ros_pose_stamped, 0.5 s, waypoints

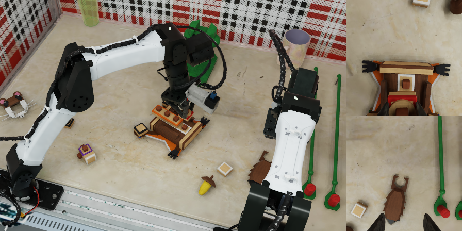R 249 -326 174, 48 -3 -88, -4 -100 2, 43. L 295 -64 119, -7 -23 -97, -95 32 -1, 30. Camera -397 -216 952, 62 17 -77, 27 -96 0
right_pose: {position: {x: 0.2492, y: -0.3260, z: 0.1744}, orientation: {x: 0.969, y: -0.015, z: 0.246, w: 0.013}}
right_gripper: {position: 0.0434}
left_pose: {position: {x: 0.2952, y: -0.0642, z: 0.1189}, orientation: {x: 0.578, y: -0.807, z: 0.073, w: 0.093}}
left_gripper: {position: 0.0303}

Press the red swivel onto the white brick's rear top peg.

right_pose: {position: {x: 0.2571, y: -0.3243, z: 0.1740}, orientation: {x: 0.966, y: -0.016, z: 0.258, w: 0.005}}
right_gripper: {position: 0.0438}
left_pose: {position: {x: 0.2875, y: -0.0683, z: 0.1064}, orientation: {x: 0.555, y: -0.821, z: 0.072, w: 0.110}}
left_gripper: {position: 0.0000}
